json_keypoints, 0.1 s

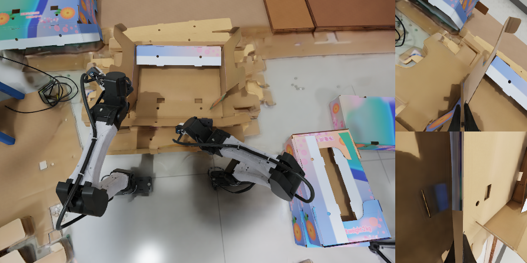R 230 -111 127, 73 -4 -68, 68 -6 73, 3. L 350 220 279, 82 24 -53, 49 -78 39, 3. Camera -151 -29 1017, 36 -6 -93, -8 -100 3
{"right": {"points": [142.4, -106.0, 209.0, 222.5, -109.8, 119.0, 238.1, -111.3, 135.8]}, "left": {"points": [252.4, 191.1, 341.7, 355.8, 211.3, 283.2, 344.7, 229.2, 274.2]}}

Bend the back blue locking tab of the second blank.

{"right": {"points": [142.4, -106.0, 209.0, 223.5, -109.9, 120.1, 237.1, -111.2, 134.7]}, "left": {"points": [270.3, 170.5, 356.2, 360.8, 214.4, 290.1, 347.2, 227.2, 283.0]}}
